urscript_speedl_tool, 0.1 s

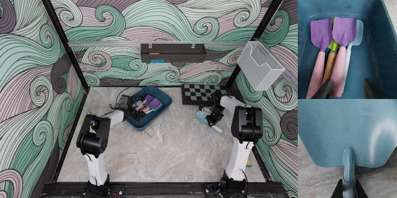R 409 862 512, 3 100 -7, 80 2 61, 19. L -51 811 573, 53 69 50, 71 -3 -71, 53. Camera 884, 0 76 65, 100 0 0

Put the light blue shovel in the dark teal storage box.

speedl(in_tool([0.043, -0.122, -0.128, -0.05, 0.05, 0.59]), a=5) # right
rq_move(255) # right
speedl(in_tool([0.030, 0.099, -0.144, 0.16, 0.31, -0.06]), a=5) # left
rq_move(108) # left
